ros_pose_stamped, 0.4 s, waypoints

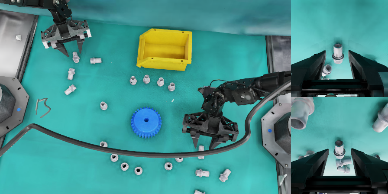R -60 -190 30, -48 3 -88, -7 -100 1, 38. L 223 267 29, -20 -9 -98, 40 -91 0, 38. Camera -214 -18 801, 36 2 -93, 10 -100 1
right_pose: {position: {x: -0.0601, y: -0.1905, z: 0.0295}, orientation: {x: -0.968, y: 0.036, z: 0.250, w: 0.006}}
right_gripper: {position: 0.0380}
left_pose: {position: {x: 0.2232, y: 0.2665, z: 0.0287}, orientation: {x: 0.973, y: 0.205, z: -0.106, w: 0.022}}
left_gripper: {position: 0.0377}

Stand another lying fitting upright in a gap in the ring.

right_pose: {position: {x: -0.0614, y: -0.1897, z: 0.0140}, orientation: {x: -0.968, y: 0.030, z: 0.250, w: 0.006}}
right_gripper: {position: 0.0383}
left_pose: {position: {x: 0.2225, y: 0.2648, z: 0.0129}, orientation: {x: 0.974, y: 0.202, z: -0.103, w: 0.022}}
